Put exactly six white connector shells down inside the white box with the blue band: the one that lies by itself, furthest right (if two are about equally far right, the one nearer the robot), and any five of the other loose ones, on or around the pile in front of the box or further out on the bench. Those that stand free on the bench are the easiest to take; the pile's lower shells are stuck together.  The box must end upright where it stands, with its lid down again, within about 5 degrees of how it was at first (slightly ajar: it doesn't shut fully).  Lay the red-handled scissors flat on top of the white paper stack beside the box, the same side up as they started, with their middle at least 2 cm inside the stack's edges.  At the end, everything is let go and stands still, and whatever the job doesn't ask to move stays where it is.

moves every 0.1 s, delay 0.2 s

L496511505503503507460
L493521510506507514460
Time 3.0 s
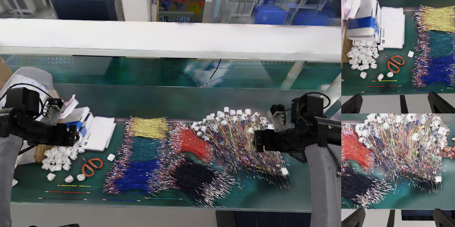C547 R588632337501588548600501498092 L410631342499589546600502498092

L490529513508510520460
L488523517513512523460
L485517522516512525460
L484515524517513526477
L484515526517513527495
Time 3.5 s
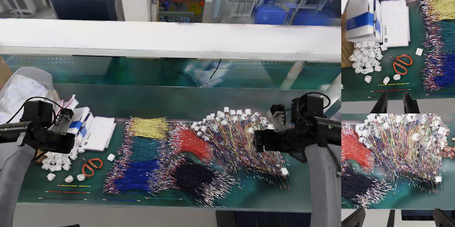C547 R588632337501588548600501498092 L409644343490588547598516489014

L484515527518513527500
L484513527518513527500
L484510528519513527500
L485508529519513527500
L485507529519513527500
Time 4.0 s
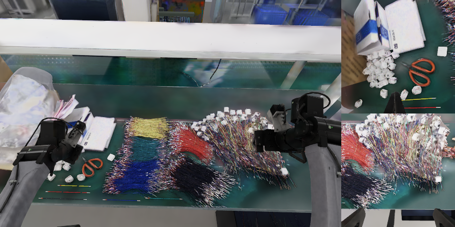C547 R588632337501588548600501498092 L404659348476577559587545477000

L486505530520513527500
L486503530520513527500
L484502531520513527500
L482502532520513527500
L478501531520513527500
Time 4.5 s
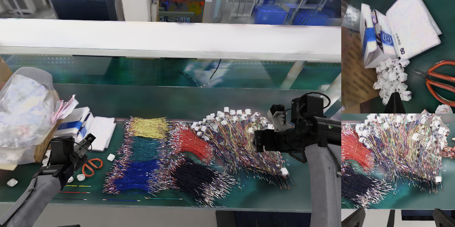C547 R588632337501588548600501498092 L401673355468559574563572470000

L476497531520513527500
L478488535521514525500
L483481535520514522500
L488476532519512518500
L493474528517510513500
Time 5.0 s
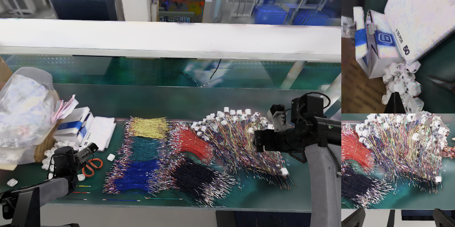C547 R588632337501588548600501498092 L392685361463545581540587470000

L496476524513507508500
L497478522510505505500
L496478521509504504500
L496481520508503503500
L495485517507502502500
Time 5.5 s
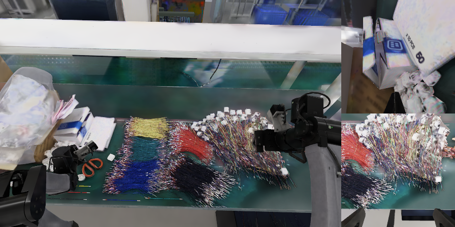C547 R588632337501588548600501498092 L389683368466533588528593476000

L496487517506502502500
L495486516506502502500
L496485514506502502500
L497485511506502502500
L498486509505502502500
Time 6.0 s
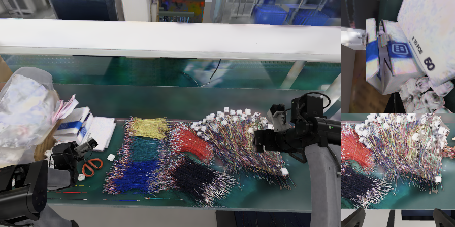C547 R588632337501588548600501498092 L388683372466531589527594477000

L498487508505502501500
L498487508505502501500
L498487508505502501500
L499489507504501501500
L500493505503501501500
L501497502
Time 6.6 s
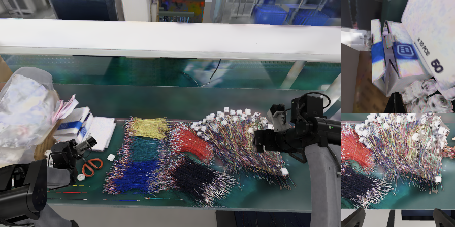C547 R588632337501588548600501498092 L387680374466529590526594479000

hold
hold
hold
hold
L497502504500499500500
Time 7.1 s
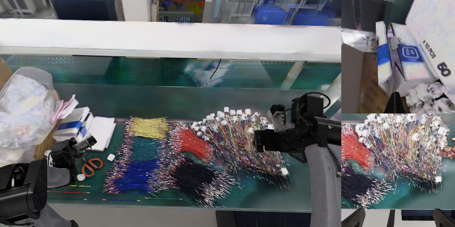C547 R588632337501588548600501498092 L387679375467527591525595481000

L495502508500497500500
L492502512
L490500514
L489500514
L488501513
L485495507501496505500
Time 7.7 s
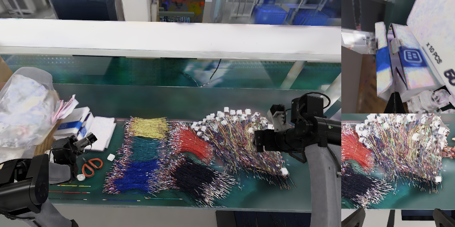C547 R588632337501588548600501498092 L386680379467526591525595482000

L484490503502495509500
L483486500501492514500
L483483500501489517500
L482481500501485519500
L483481500501483519500
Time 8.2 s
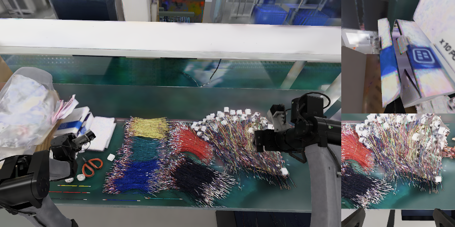C547 R588632337501588548600501498092 L382677382463522590518597483000

L485483499500480517500
L485483499499477515500
L483480498499475513500
L481480496498473511500
L479482494497472508500
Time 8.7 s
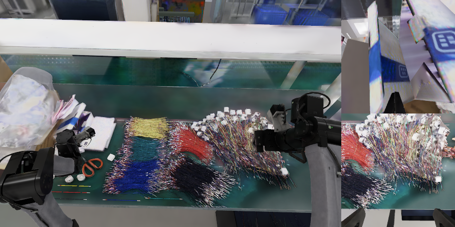C547 R588632337501588548600501498092 L378672384444513582501599484000

L479488492494472505500
L484498491493479503500
L489506489492485501500
L494513489492490500500
L495512491493493500500
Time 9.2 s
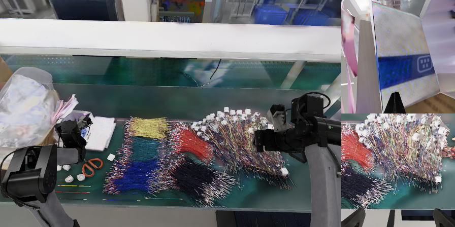C547 R588632337501588548600501498092 L373662385424505565496599487000

L497510493494494500500
L498509494495495500500
L499508495496496500500
L500506498497498500500
L501503500
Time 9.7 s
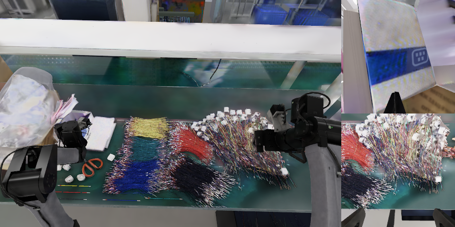C547 R588632337501588548600501498092 L371664383420508560496598482000

hold
hold
hold
hold
hold
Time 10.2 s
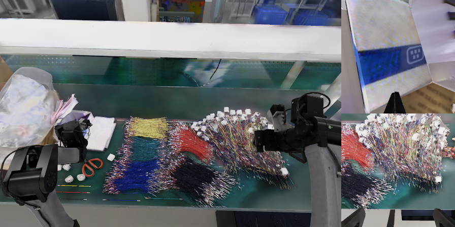C547 R588632337501588548600501498092 L371666382419509558497598480000

hold
L512500492503500497500
L524502483505499494500
L530507470506499487500
L527509458506498482500
L513502464506496485500
L506506465504497481500
L503517464500499478500
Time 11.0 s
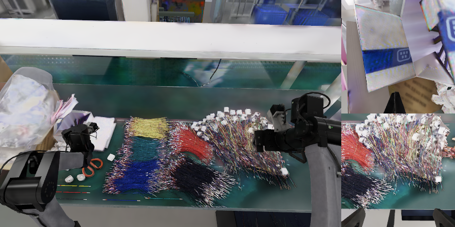C547 R588632337501588548600501498092 L381668377422516561506598482000

L504524459497502473500
L507527459496504471500
L506530459495505469500
L507535457493505468500
L509536457493506467500
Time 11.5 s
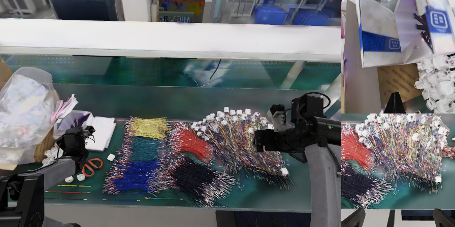C547 R588632337501588548600501498092 L383669366429533562530594484000

L512536458493506467500
L513534458494507467540
L514533458494507466540
L512531458494507466536
L513528459494508466512
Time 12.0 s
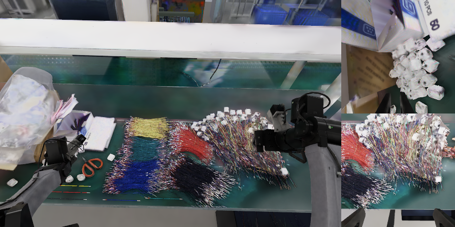C547 R588632337501588548600501498092 L382676353448558563558578477027

L511526458497507467506
L509522458500506469500
L503515460506502474500
L499511463510498477500
L504508474509499483500
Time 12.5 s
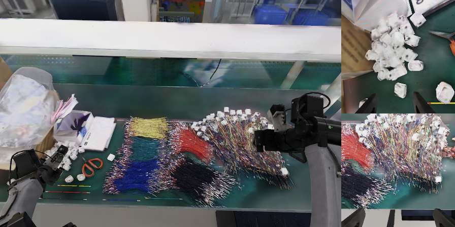C547 R588632337501588548600501498092 L376683338469574560582553477050

L499502480511497484500
L492498482513495485500
L492499484511495486500
L488499487512495486500
L483495490514494485500
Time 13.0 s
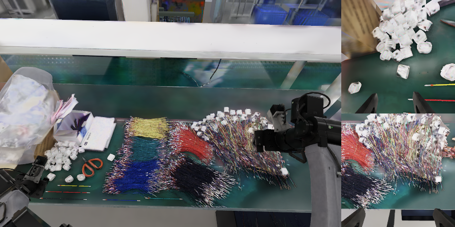C547 R588632337501588548600501498092 L367684326474572565592539494050

L483491493513494488500
L479489495515492490500
L477490496517489489500
L471493495519484487500
L469493497519482488500
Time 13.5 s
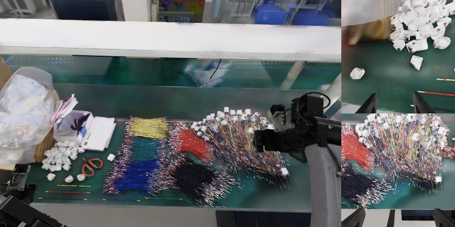C547 R588632337501588548600501498092 L358685320475569568596525509050

L470494501520481490500
L469496503520480490500
L469501503520479490500
L472506502520478489500
L483503501516484492500
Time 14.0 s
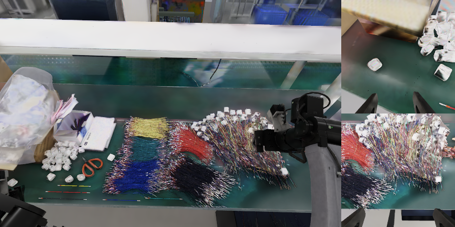C547 R588632337501588548600501498092 L345687318466561571593509537050

L485504501514485493500
L484503501513485494500
L485509500512485493500
L492508499509488494500
L494505500508490496500
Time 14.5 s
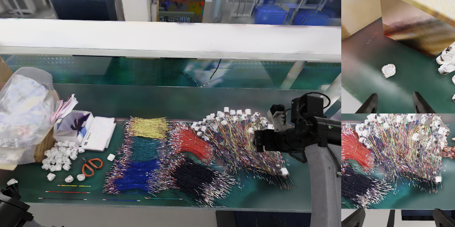C547 R588632337501588548600501498092 L336691319457553573583493555050

L495503501507491497500
L497506502506491496500
L500508502506492495500
L500508502506492496500
L499508501506492496500
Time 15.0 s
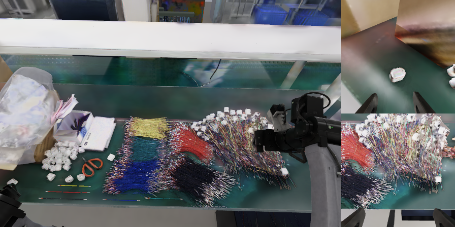C547 R588632337501588548600501498092 L332693319450551570576485564050

L500507501505493496500
L501504499504495498500
L503502498503497499500
L505502498503498499500
L506503498
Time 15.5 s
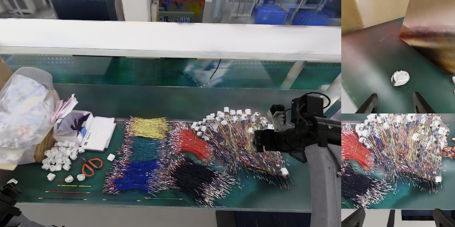C547 R588632337501588548600501498092 L330695320447550569570480568050

L507504498
L507504498
L506503498
L503500499
hold
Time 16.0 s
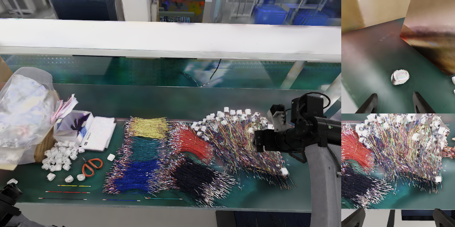C547 R588632337501588548600501498092 L331696320446549569569479569050

hold
hold
hold
hold
L501503507500498499500
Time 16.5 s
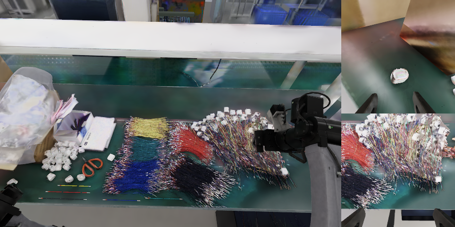C547 R588632337501588548600501498092 L331696320446549569569478569050

L501506513501495499500
L497509515501495499500
L492511512500495499500
L488508506500495500500
L485502506500496502500
L483497509500497503500
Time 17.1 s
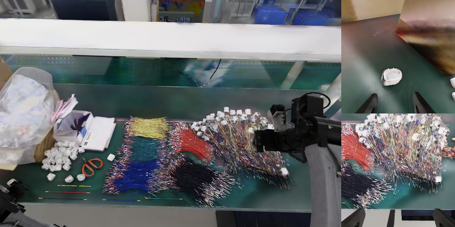C547 R588632337501588548600501498092 L333700324447550568567475570050

L483498509500498503500
L484499509500498502500
L487499506
L488500506
L489501507
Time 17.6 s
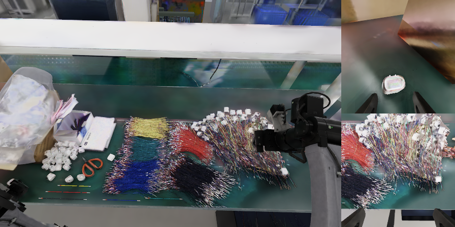C547 R588632337501588548600501498092 L330701326445549568566475571050

L489501506
L491501505499498501495
L492501502499498501495
L493501502499498501494
L493501502499499501494
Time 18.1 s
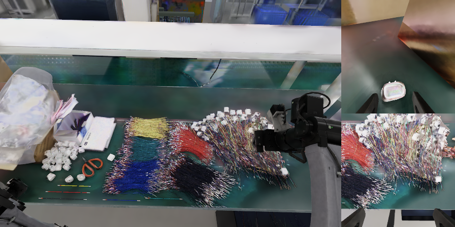C547 R588632337501588548600501498092 L329701328445548568566476571047

L494500502499499500494
L495500502499499500494
L497500501499499500494
L499502500499499499494
L500503499499500499494
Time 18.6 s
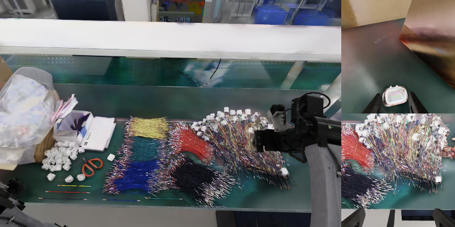C547 R588632337501588548600501498092 L327701328443548567566477572036

L500502499499500499494
L500502499499500499495
L501502499499500499495
L501502499500500499507
L501502499
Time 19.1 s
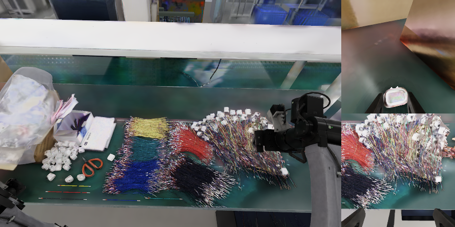C547 R588632337501588548600501498092 L326701329443548567565477572033

L501502499
L501502499
L501502499
L502502499
L502502500
L502502500
L502502500
L502502500
L502502500
L501502499
L501502499
L502502500
L502502501
L502502500
L501502499
L501502499
L502501500
L502502500
L502502500
L502502500
L502502500
L502502500
L502501499
L511492488
L519483477
L525476474495505503500
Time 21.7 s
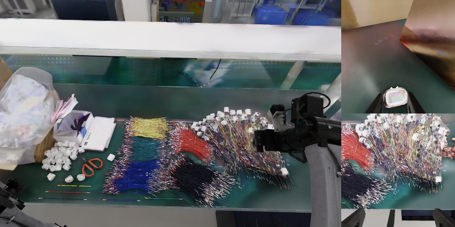C547 R588632337501588548600501498092 L327701329443548567565477572033

L520469476492509508500
L513464485489516515500
L511462490487520519500
L511464492486522520500
L511464493485523521500
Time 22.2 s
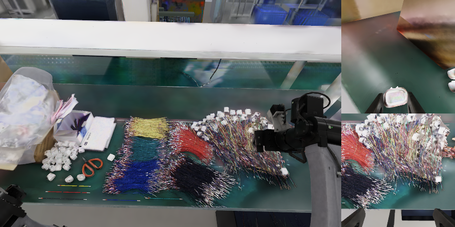C547 R588632337501588548600501498092 L336696320448554567570481569033

L510462495485523523500
L509460497485524524500
L511461500486524524500
L513464501486524524500
L518467503485523522500
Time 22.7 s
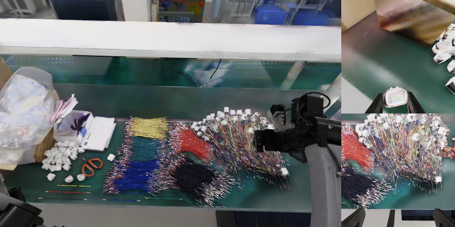C547 R588632337501588548600501498092 L343690317457560568586504551033

L522468506484523521500
L523470509482523520500
L523473509481522520500
L523478508480520519500
L523480507479519519500
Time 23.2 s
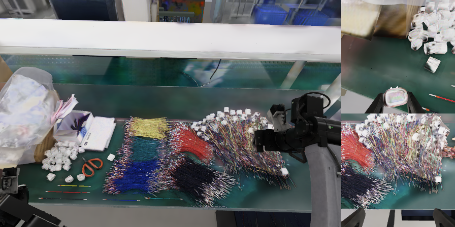C547 R588632337501588548600501498092 L354685318467567567594524523033

L521480507480518519500
L519480507480517519500
L517480507481517519500
L517479508481517519500
L515478510482516519500
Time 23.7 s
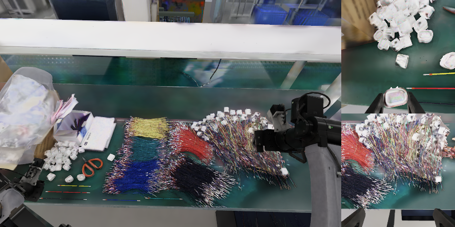C547 R588632337501588548600501498092 L369685324476579556593536489033

L514477512483516519500
L512477514483516519500
L511479515483515518500
L511481519483515518500
L511480522484515519500
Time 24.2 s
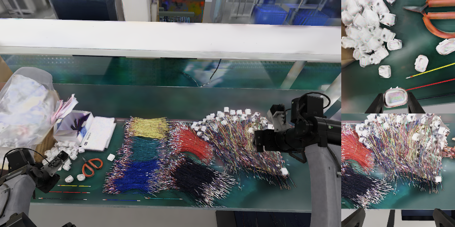C547 R588632337501588548600501498092 L381684330478588541580541456033

L510478527486514521500
L508476532488514523500
L500477523494509519500
L498476526495508519500
L498474531494510520500
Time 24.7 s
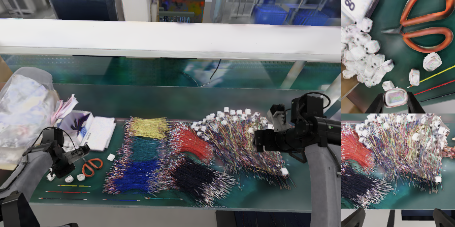C547 R588632337501588548600501498092 L392684341472592527559539430033

L497475529496509518500
L499475533496511518500
L497473534494512520500
L495474530496510517500
L498474533495513518500
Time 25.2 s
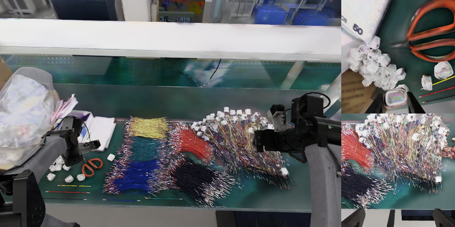C547 R588632337501588548600501498092 L395682352461589522544539419033

L498473533492514519500
L497474529494512517500
L498475532493513517500
L496474531491514519500
L494475528493512517500
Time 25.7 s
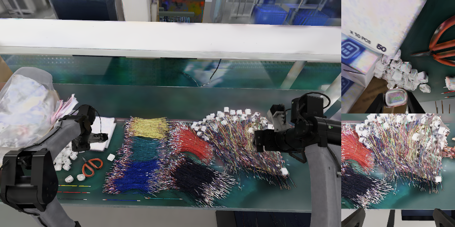C547 R588632337501588548600501498092 L398680365451585520526536410033

L494477530492513518500
L492476531490514519500
L491476530492512517500
L490477530492512518500
L488478526490512518500
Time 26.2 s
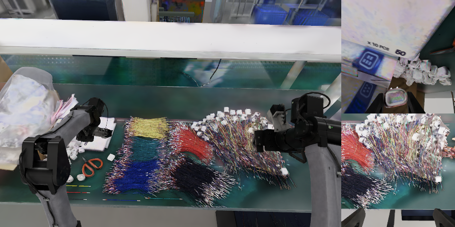C547 R588632337501588548600501498092 L398679378442579519508529405033

L487478529491512518500
L489479520493509515500
L489479515493508514500
L490477514494508513500
L490478515495507513500
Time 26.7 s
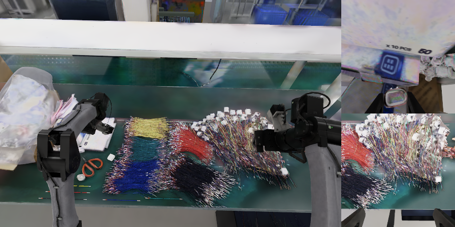C547 R588632337501588548600501498092 L396679389435574519494520402033

L490479513495506512500
L490480511496506512500
L491480510496505511500
L491479509497505511500
L491479511498504510500
